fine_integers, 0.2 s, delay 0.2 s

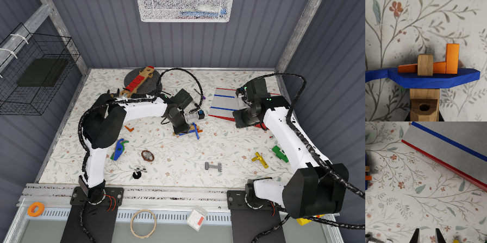R 270 -256 154, 41 11 -91, 26 -97 0, 16. L 301 -40 26, 10 -35 -93, -97 -25 0, 22. Camera -189 -47 818, 56 3 -83, 3 -100 -1
26953,-25635,15426,-29912,-3917,-6648,1640,30144,-4019,2608,22806,-17656,4360,2172

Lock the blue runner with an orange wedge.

26921,-25640,15411,-29915,-3918,-6635,1680,30446,-4348,2155,22742,-17662,4504,0
